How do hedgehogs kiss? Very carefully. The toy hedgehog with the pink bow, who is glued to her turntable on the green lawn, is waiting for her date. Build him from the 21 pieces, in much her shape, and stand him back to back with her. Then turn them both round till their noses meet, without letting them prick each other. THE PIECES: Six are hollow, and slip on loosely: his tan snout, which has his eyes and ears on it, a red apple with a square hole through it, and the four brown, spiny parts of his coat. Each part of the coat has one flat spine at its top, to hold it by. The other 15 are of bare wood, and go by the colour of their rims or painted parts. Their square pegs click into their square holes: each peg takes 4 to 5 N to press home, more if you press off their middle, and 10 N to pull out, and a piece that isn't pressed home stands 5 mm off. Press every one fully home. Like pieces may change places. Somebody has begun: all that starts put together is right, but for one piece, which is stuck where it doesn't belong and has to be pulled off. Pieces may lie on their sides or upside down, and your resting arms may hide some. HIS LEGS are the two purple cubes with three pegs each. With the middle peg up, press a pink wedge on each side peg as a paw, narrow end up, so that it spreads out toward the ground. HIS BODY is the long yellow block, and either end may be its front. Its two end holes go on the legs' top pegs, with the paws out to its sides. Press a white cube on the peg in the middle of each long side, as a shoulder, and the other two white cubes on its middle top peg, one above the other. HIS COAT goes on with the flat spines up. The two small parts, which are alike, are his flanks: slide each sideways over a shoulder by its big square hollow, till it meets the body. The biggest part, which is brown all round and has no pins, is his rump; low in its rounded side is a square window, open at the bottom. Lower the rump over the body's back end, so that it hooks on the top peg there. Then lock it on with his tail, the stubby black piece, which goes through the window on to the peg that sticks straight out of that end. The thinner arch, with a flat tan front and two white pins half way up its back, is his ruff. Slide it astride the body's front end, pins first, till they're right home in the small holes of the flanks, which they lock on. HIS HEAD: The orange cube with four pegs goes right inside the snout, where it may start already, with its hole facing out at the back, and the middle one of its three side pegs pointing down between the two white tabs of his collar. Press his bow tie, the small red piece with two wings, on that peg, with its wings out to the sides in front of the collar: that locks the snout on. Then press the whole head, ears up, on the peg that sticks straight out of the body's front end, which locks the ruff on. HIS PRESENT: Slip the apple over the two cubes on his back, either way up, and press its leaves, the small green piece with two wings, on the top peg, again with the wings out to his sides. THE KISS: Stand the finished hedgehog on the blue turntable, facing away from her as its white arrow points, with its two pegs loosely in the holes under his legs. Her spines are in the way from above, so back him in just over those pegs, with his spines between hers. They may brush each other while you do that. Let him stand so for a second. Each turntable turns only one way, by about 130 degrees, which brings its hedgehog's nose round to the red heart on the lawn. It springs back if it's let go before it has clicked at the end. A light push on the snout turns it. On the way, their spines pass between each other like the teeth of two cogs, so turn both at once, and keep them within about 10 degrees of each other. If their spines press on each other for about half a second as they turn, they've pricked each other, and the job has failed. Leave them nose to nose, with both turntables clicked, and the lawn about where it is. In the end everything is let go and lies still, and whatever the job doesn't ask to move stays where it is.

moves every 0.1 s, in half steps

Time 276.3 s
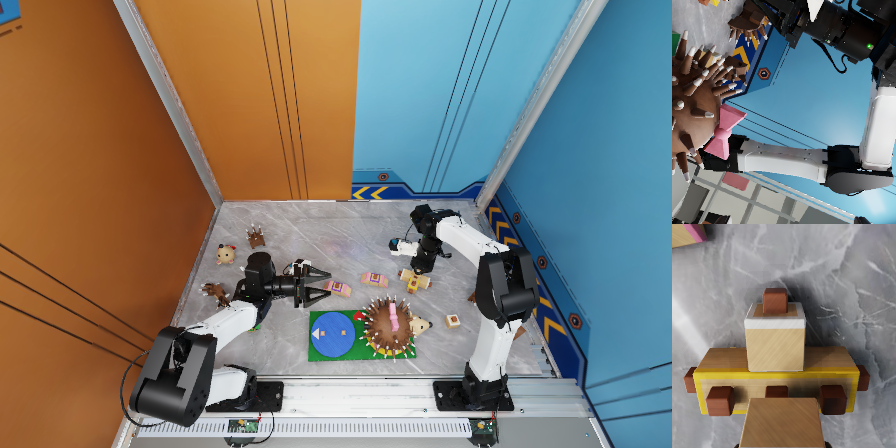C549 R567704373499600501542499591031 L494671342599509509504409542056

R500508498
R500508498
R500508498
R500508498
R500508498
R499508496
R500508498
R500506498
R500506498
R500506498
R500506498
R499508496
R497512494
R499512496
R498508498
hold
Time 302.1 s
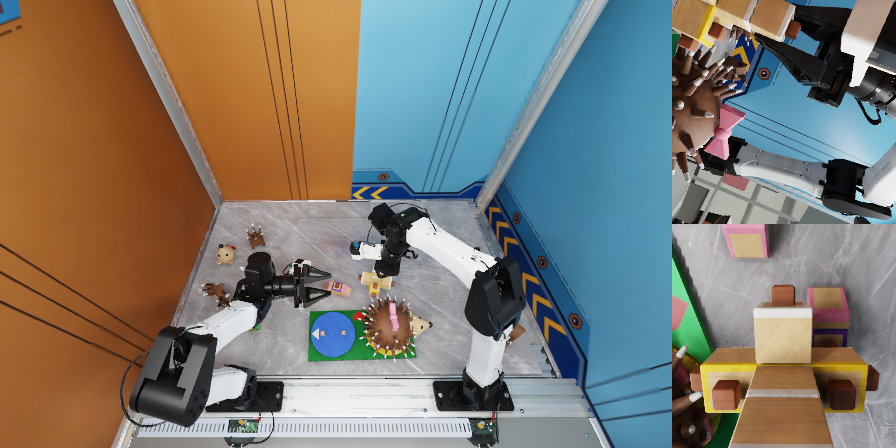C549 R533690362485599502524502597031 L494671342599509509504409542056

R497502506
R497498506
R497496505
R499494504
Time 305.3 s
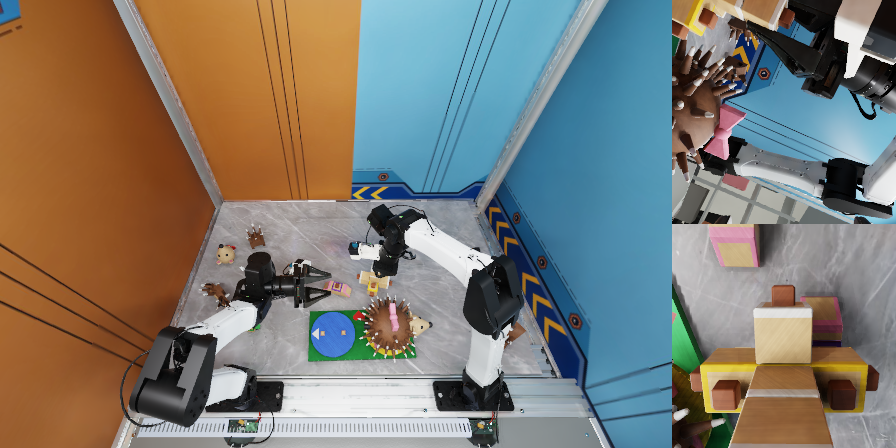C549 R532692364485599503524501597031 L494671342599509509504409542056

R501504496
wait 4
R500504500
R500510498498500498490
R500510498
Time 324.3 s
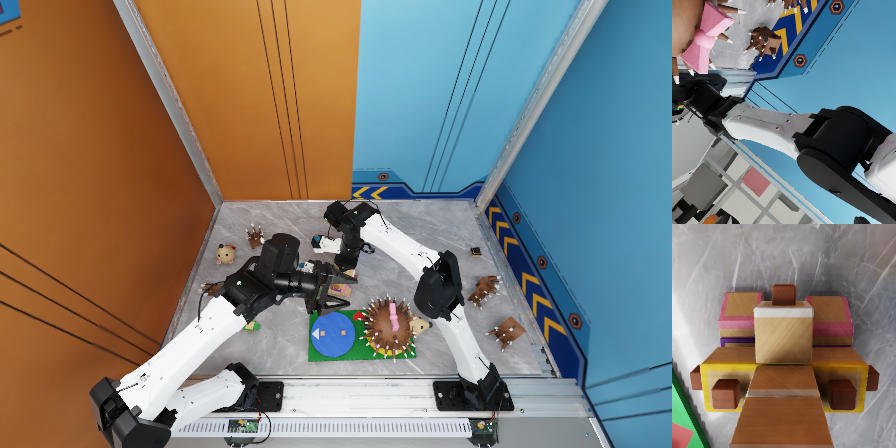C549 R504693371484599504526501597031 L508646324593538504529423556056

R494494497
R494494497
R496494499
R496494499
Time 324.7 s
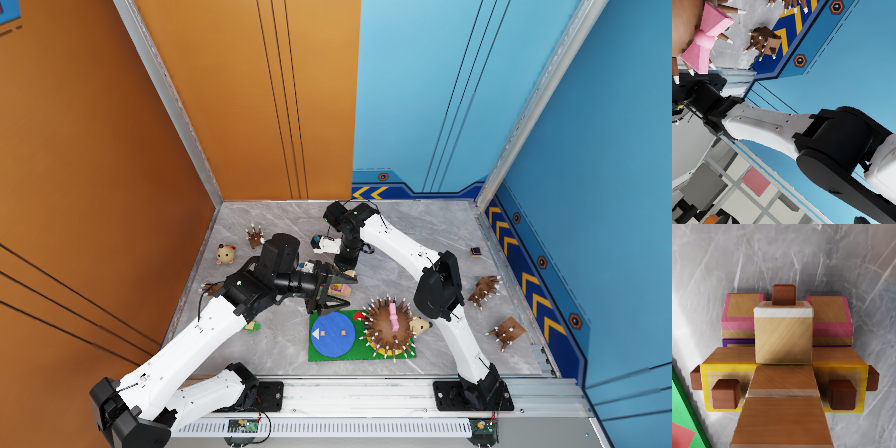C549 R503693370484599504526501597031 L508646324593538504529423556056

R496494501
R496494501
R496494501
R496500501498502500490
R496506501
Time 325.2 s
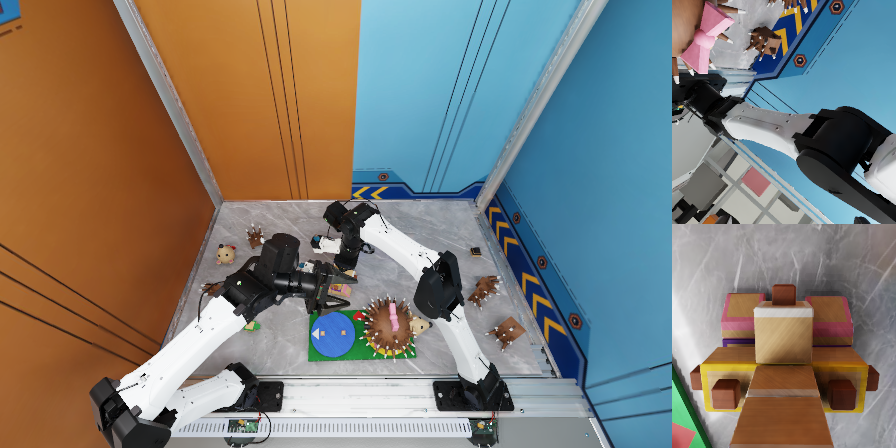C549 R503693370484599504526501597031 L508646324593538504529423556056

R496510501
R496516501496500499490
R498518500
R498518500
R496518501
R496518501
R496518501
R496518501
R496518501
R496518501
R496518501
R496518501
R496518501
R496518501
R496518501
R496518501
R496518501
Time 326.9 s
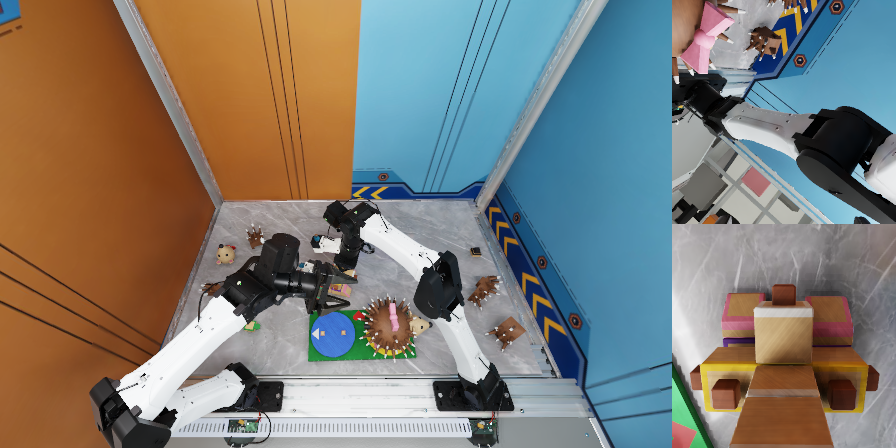C549 R503693370484599504526501596031 L508646324593538504529423556056

R496518501
R496518501
R496518501
R496518501
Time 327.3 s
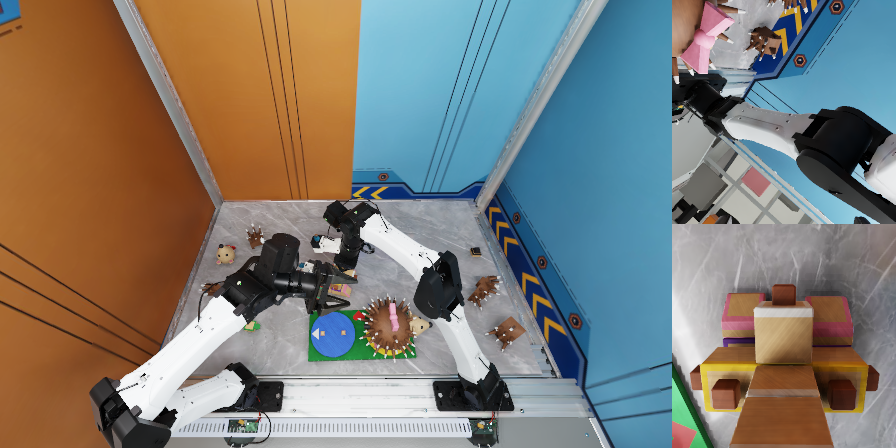C549 R503693370484599504526501596031 L508646324593538504529423556056

R496518501
R496518501
R496518501
R496518501
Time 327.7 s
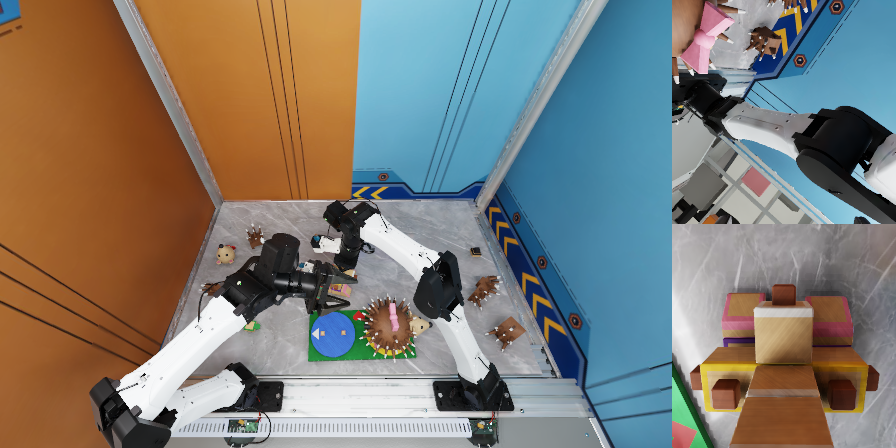C549 R503693370484599504526501596031 L508646324593538504529423556056

R498518500
R498516500
R496516501
R496516501
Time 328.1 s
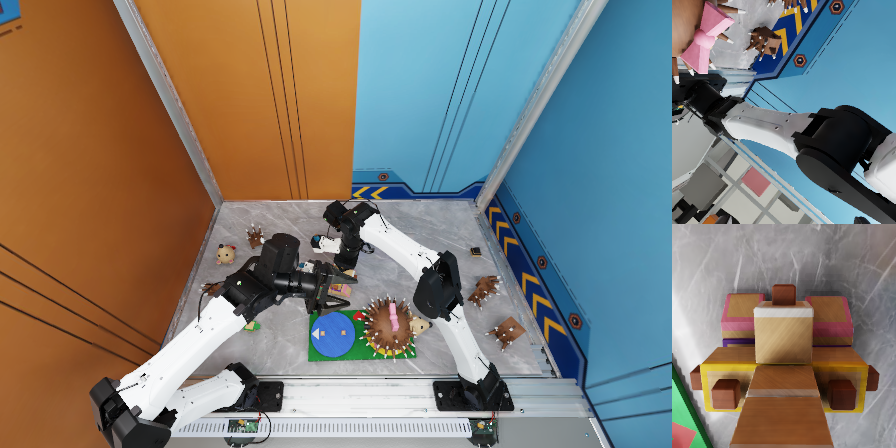C549 R503693370484599504526501596031 L508646324593538504529423556056

R498516498
R498516498
R498516498
R496508499
R494500501
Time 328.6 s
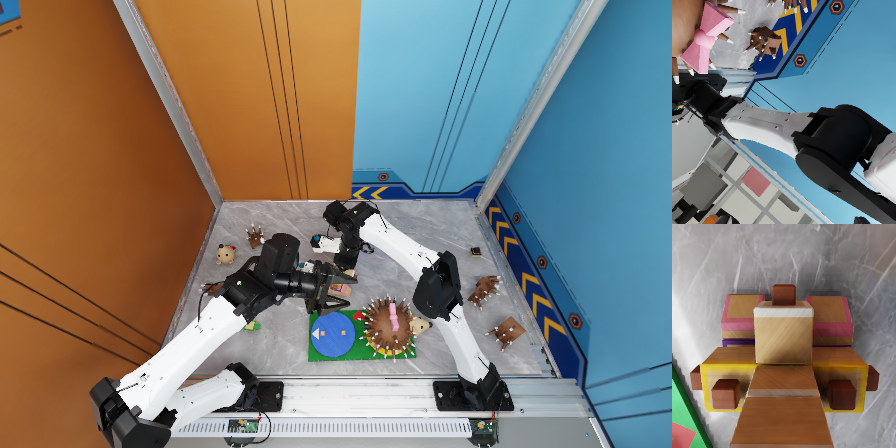C549 R503692371484599504526501596031 L508646324593538504529423556056

R496502501
R497508496
R501518494494500497490
R501518494494500497490
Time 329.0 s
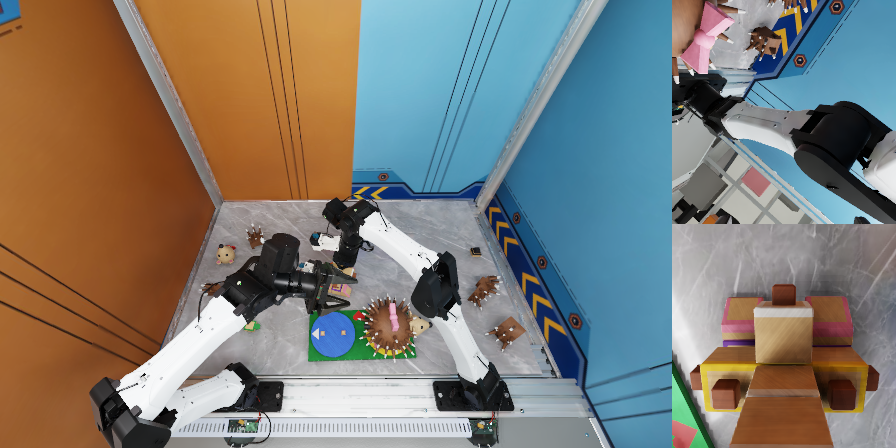C549 R503691371484599504526501596031 L508646324593538504529423556056

R499518496
R498518498
R496518499
R496516499
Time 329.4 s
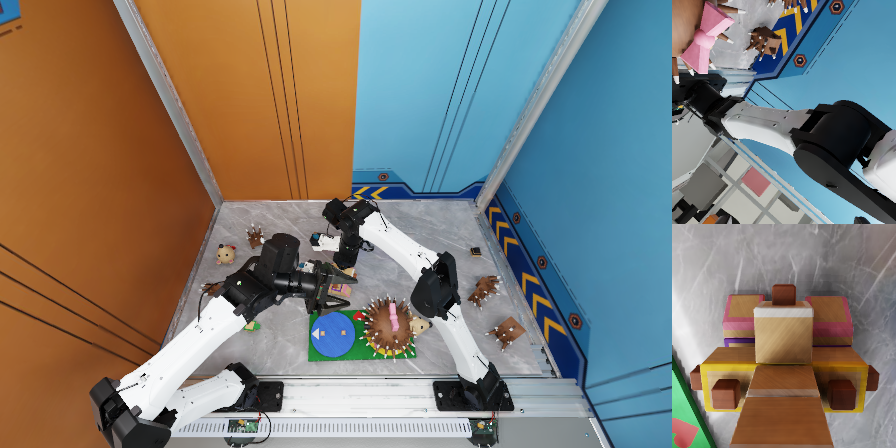C549 R503691371484599503526501596031 L508646324593538504529423556056

R498516498
R498516498
R498516498
R498516498
R498516498
R497516496
R497514494
R497514494
R497514494
R497514494
R499514494
R497514496
R497514496
R497514496
R497514496
R497514496
R497514496
R497514496
R497514496
R497514496
R497514496
R497514496
R497514496
R497514496
R497514496
R497514496
R497514496
R497514496
R497514496
R497514496
R497514496
R497514496
R499514496
R497514496
R497514496
R499514496
R499514496
R499514496
R499514496
R499514496
R499514496
R499514496
R499514496
R499514496
R499514496
R499514496
R499514496
R499514496
R499514496
R499514496
R499514496
R499514496
R499514496
R501514496
R501514496
R501516496
R501514496
R501514496
R501514496
R501516496
R501514496
R501514496
R501514496
R501514496
R501514496
R504514497
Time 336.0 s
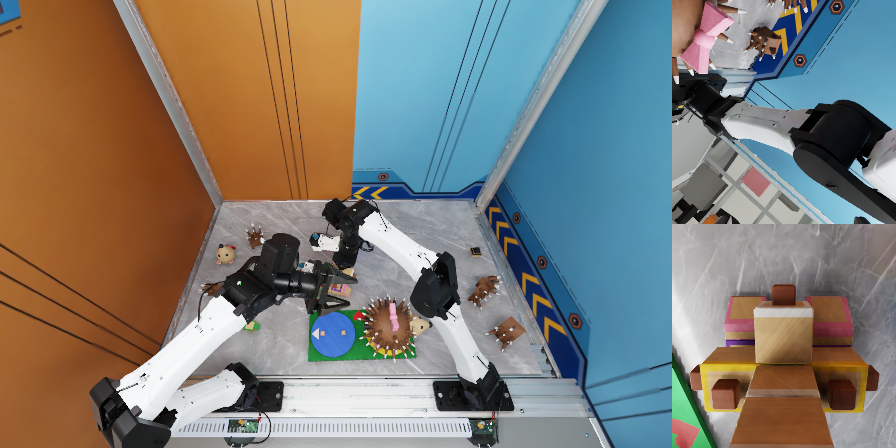C549 R503691371484599503526501596031 L508646324593538504529423556056

R504514499
R504512501
R504510501
R502506502
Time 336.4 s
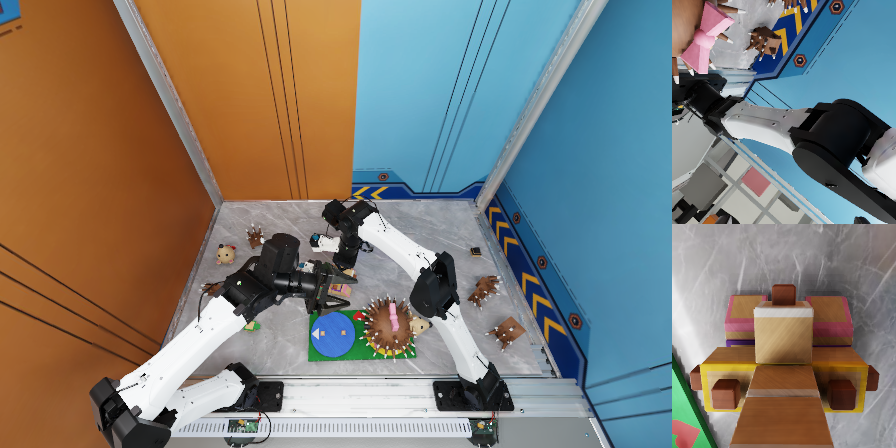C549 R503692370484599502526502596031 L508646324593538504529423556056

R502504502
R502504502
R500504502
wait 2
R503504506
R501506506
R501506506
R501504504
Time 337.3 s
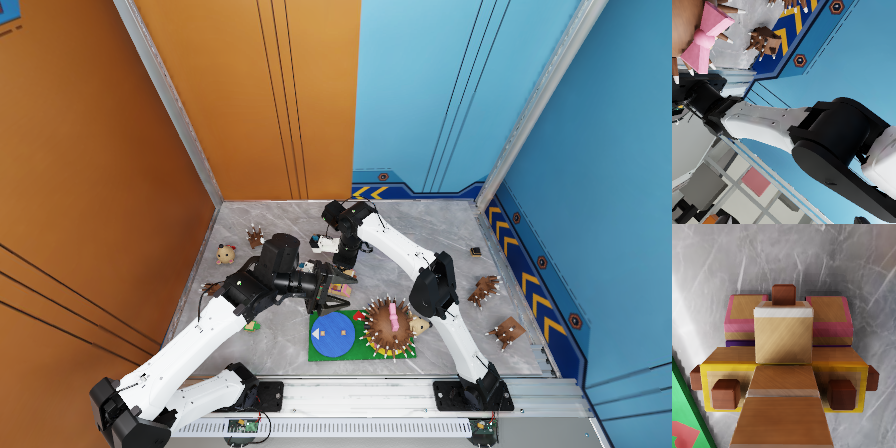C549 R503693370485599501526503596031 L508646324593538504529423556056

hold
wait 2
R500504502
R500508502
R500512502500500498490
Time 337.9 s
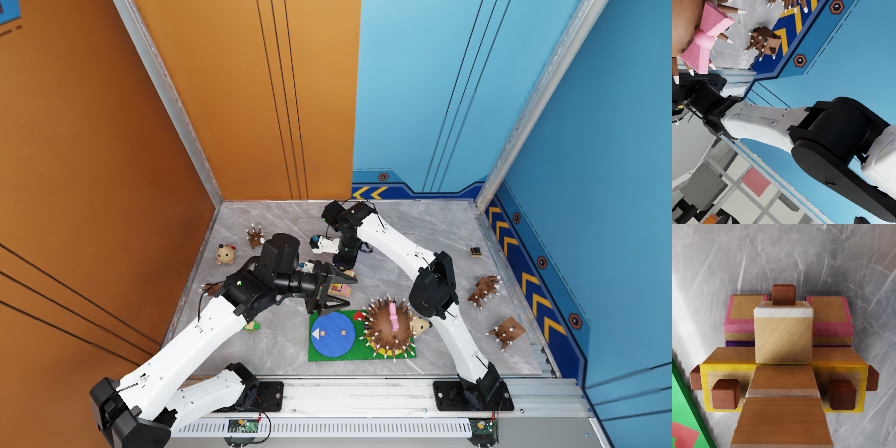C549 R503694370485599501526503596031 L508646324593538504529423556056

R500510502
R502510502
R502510502
R502510502
R502510502
R502510502
R502510502
R502510502
R500510502
R502510502
R502510502
R502510502
R502510502
R502510502
R503502504502500500490
R503494504506500503490
R503494504506500503490
R503494504
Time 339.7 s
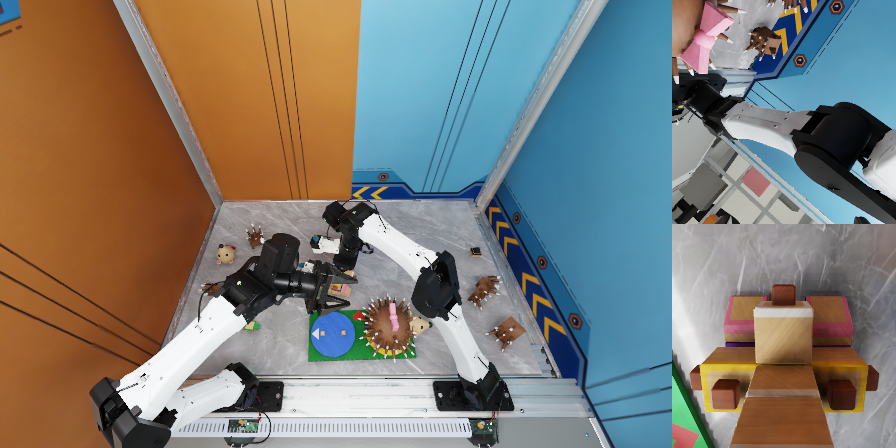C549 R503694370484599502526502596031 L508646324593538504529423556056

R501494504
R503494506
R501494506
R501494506
R501494504
R503494504
R503494506
R501494504
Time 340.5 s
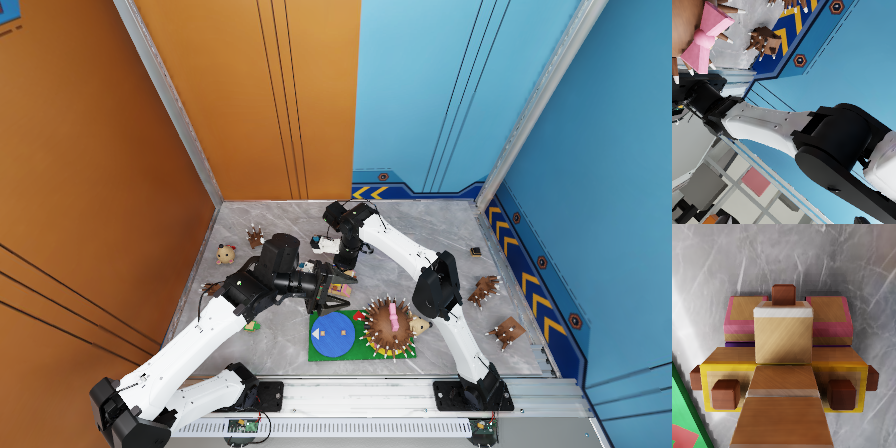C549 R503694370484599502526502596031 L508646324593538504529423556056

R501494506
R501494506
R501494506
R501494506
R501492506
R501492506
R501492506
R501492506
R501492506
R501492506
R501494506
R501492506
R501494506
R501494506
R501494506
R501494506
R501494504
R501492504
R503492506
R503492506
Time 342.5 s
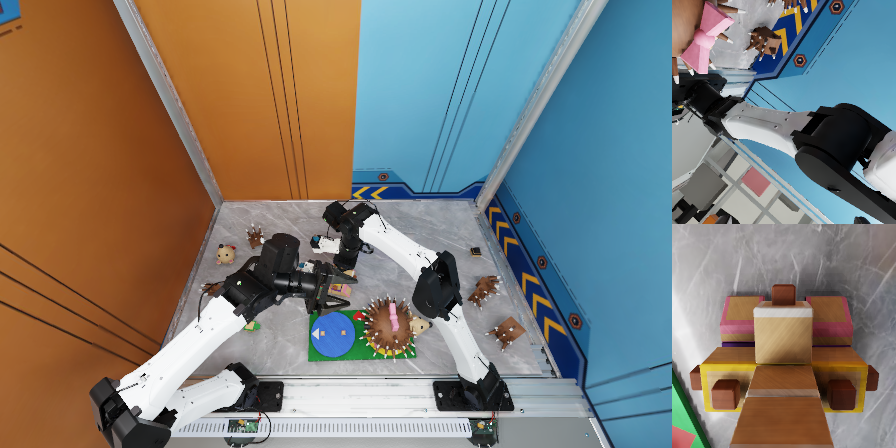C549 R503694371484599503526501596031 L508646324593538504529423556056

R503492504
R503492504
R503492504
R503492504
R503492504
R501492504
R501492504
R501492504
R501492504
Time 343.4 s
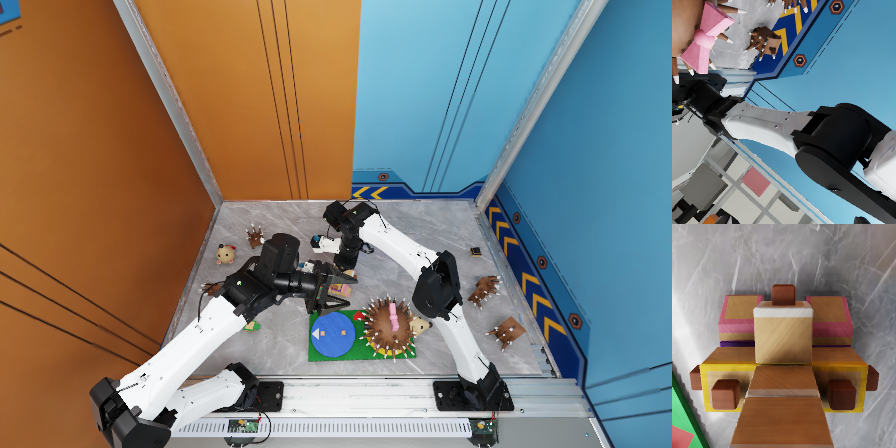C549 R503694371484599503526501596031 L508646324593538504529423556056

R500492502
R500492500
R498492500
R498492500
R495492497
R493494493
R493494493
R493494493
R493494495
R495494495
R495494497
R495494497
R495494497
R495494497
R495494497
R497494496
R497494496
R497494496
R497494496
R495494495
R495494495
R497494496
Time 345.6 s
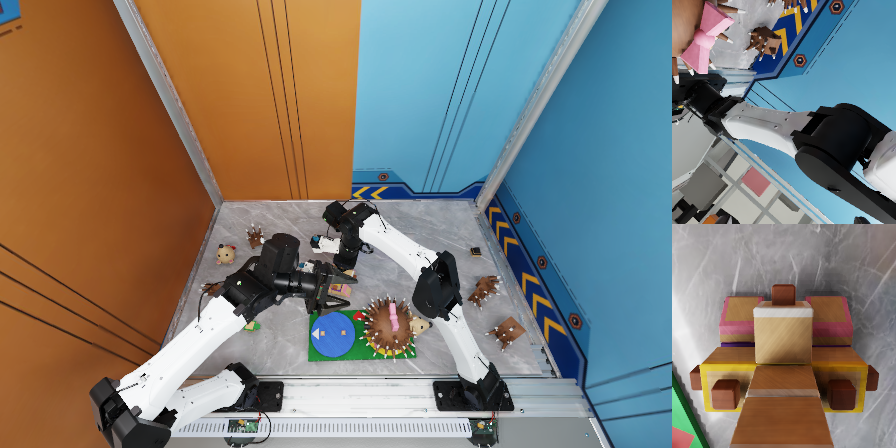C549 R503694371484599503526501596031 L508646324593538504529423556056

R500494498
R500494500
R502494500
R502494502
R502494500
R500494500
R500494500
R502494500
R502494500
R502494500
R502494500
R502494500
R504496501
R506496503
R506496503
R505496503
R504496501
R504496499
R504496501
R504496501
R504496499
R502496500
R502496500
R504496501
R504496501
R504496501
R504496501
R504502501500500498490
R502508500
R502508500
R504512499498500498490
R504514499
R504514499
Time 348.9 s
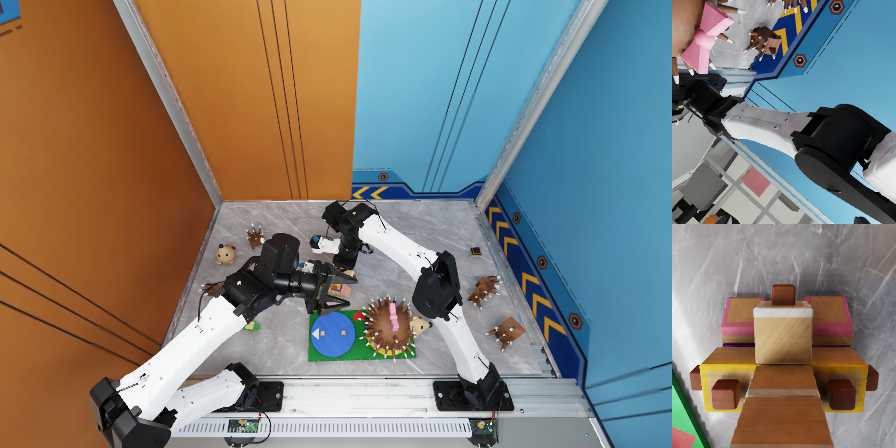C549 R502694370484599504526501596031 L508646324593538504529423556056

R502514500
R502514500
R502514500
R502514500
R502514500
R502514500
R502514500
R502514500
R502514500
R502514500
R502514500
R502514500
R502488500
R500462500500500500490
R500464500
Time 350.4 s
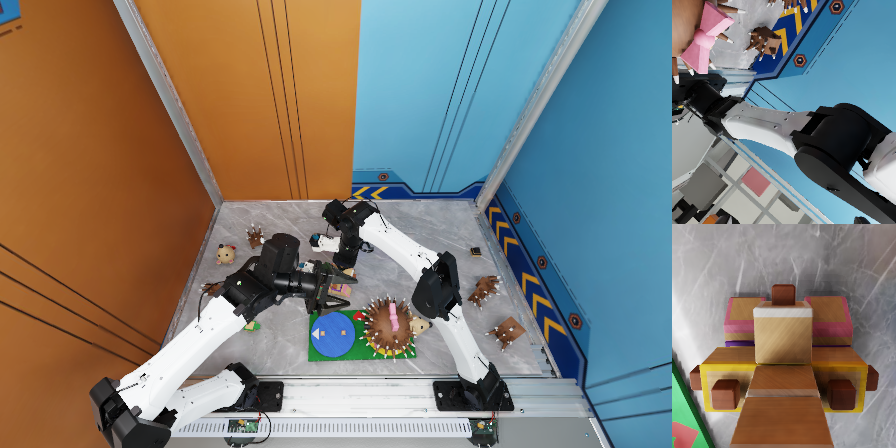C549 R502690371483598505526500596031 L508646324593538504529423556056

R500480500
R505506495495500495490
R505508495495500495490
R502508498
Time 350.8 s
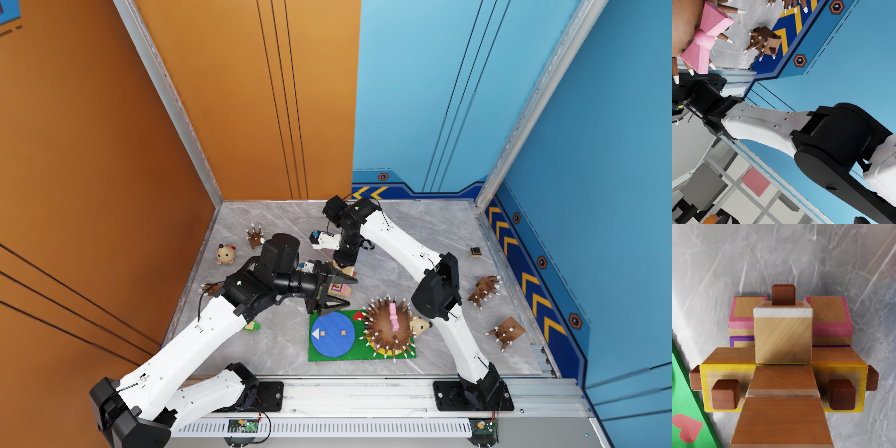C549 R503688370483598505526500596031 L508646324593538504529423556056

R498508502
R498508502
R498510502
R498510502
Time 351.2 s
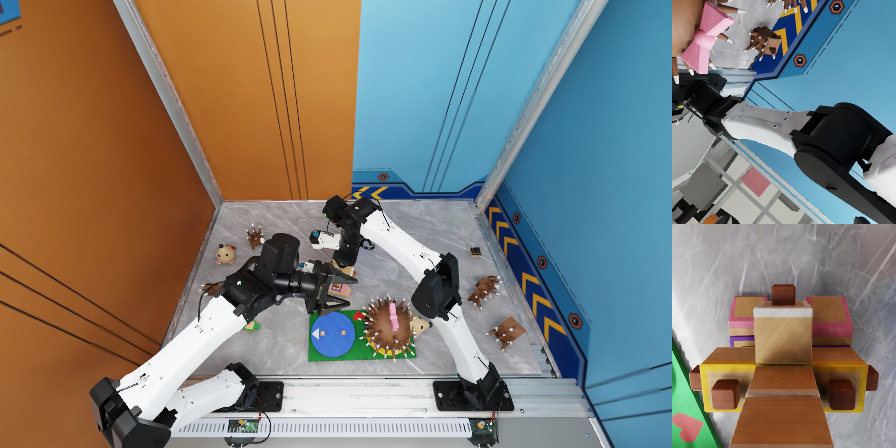C549 R503688370483598505526500596031 L508646324593538504529423556056

R500512502
R498512502
R498512502
R498512502
R500518502
R500524502
R501528504
R501528504
R499518504
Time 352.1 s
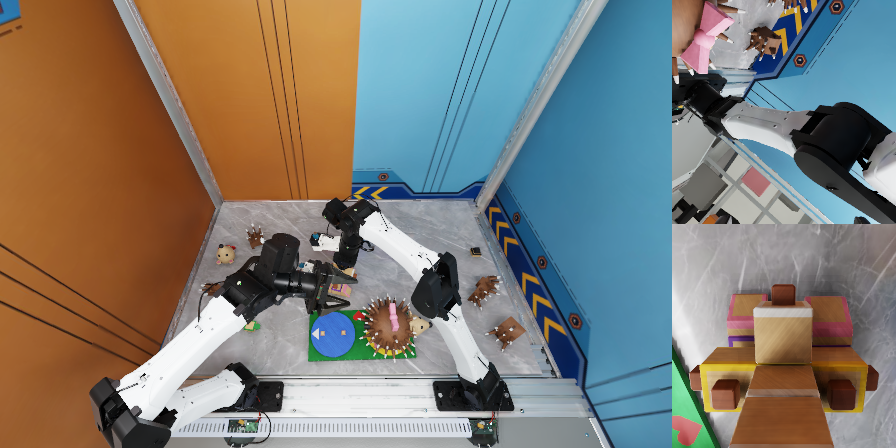C549 R503690370484599504526501596031 L508646324593538504529423556056

R499510504
R499508504
R501508504
R502508502
R502508502
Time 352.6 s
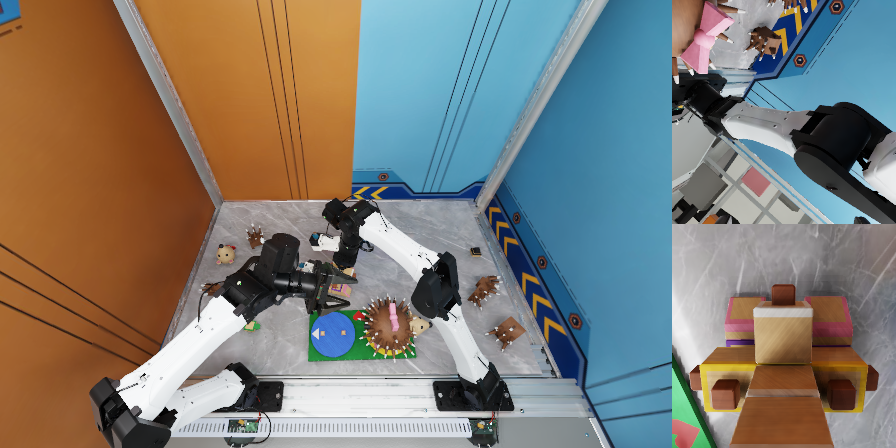C549 R502691371484599504526501596031 L508646324593538504529423556056

R502508502
R500504502
R500504502
R500504502
R500504502
R502504502
R500504502
R500504502
R500504502
R500504502
R500504502
R502510502
R502514502
R502514502
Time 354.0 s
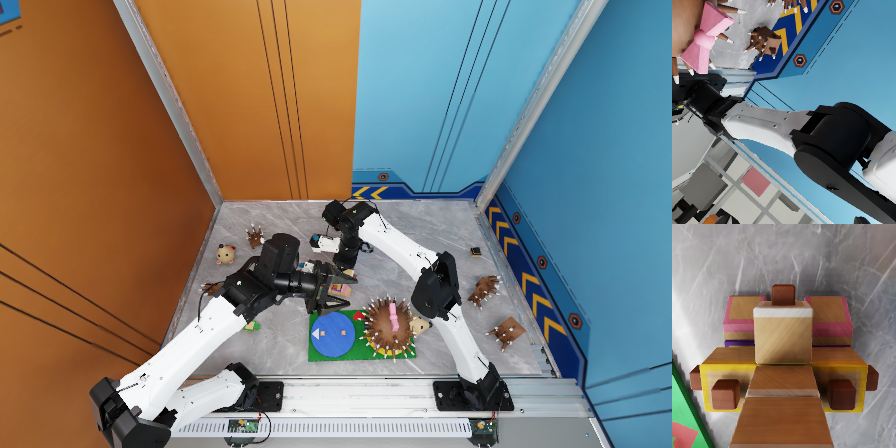C549 R503693370485599503526501596031 L508646324593538504529423556056

R503504504
R501498504
R501496504
R502498502
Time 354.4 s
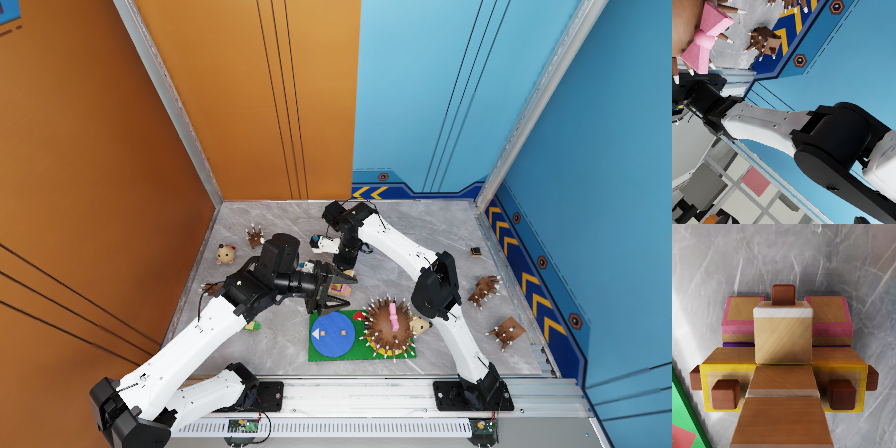C549 R503693371484599503526501596031 L508646324593538504529423556056

R502496502
R502496502
R502496502
R502496502
R502496502
R502496502
R502496502
R502496502
R502502502
R502508502498500500490
R502508502
R502510502
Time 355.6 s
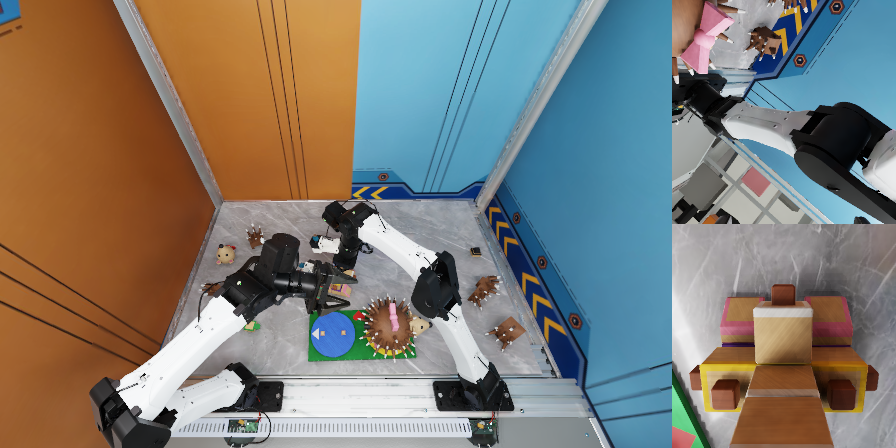C549 R503694371484599503527501596031 L508646324593538504529423556056

R502514500498500498490
R502514500
R502514500
R502514500
R502514500
R502514500
R502512500
R502512498
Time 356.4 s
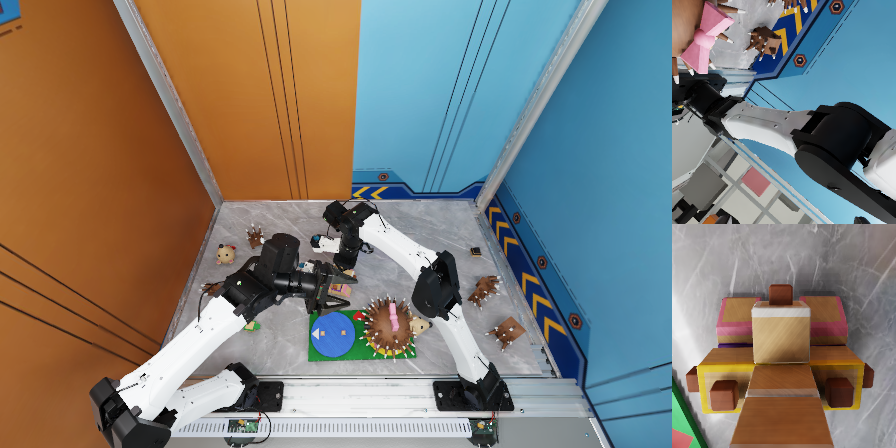C549 R503694371484599503527501596031 L508646324593538504529423556056

R501512496
R501512496
R501512496
R501512496
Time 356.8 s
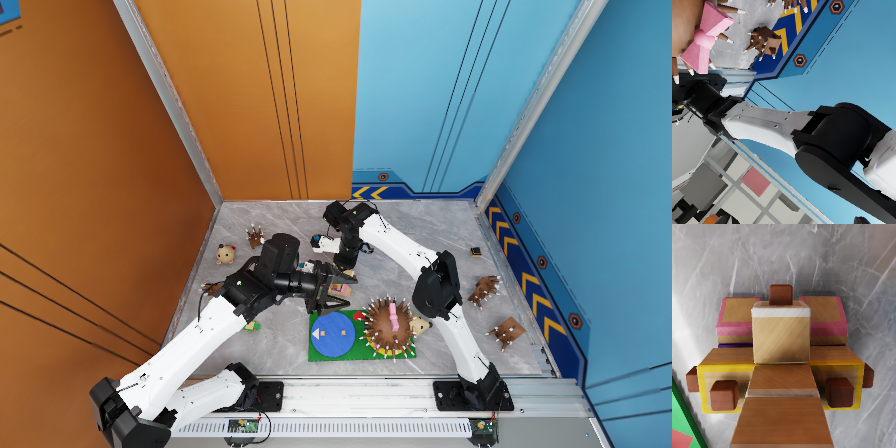C549 R503694371484599504527501596031 L508646324593538504529423556056

R501512496
R501510496
R502510498
R501510496
R501502494
R501494492
R501494492
R499494494
R499496496
R498494498
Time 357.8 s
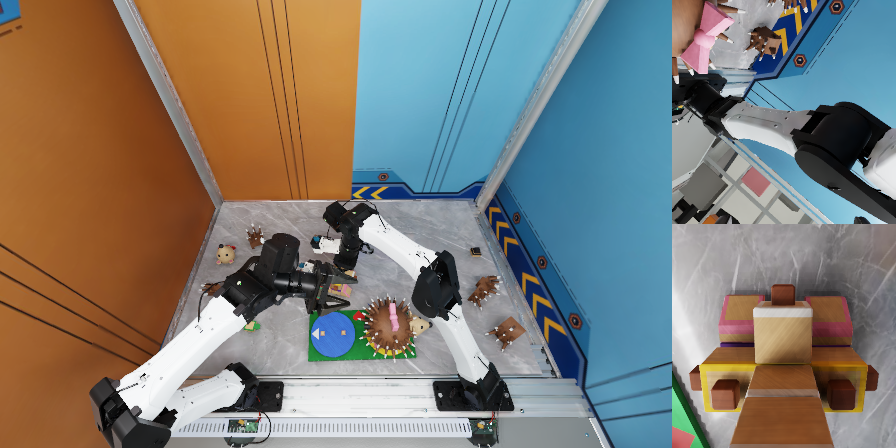C549 R503695371484599502527502596031 L508646324593538504529423556056

R498490498
R496486501
R498486500
R498486500
R496486499
R496486499
R496486499
R498486500
R498486500
R506514497499500494490
R515544494497500490490
R517552494496500488490
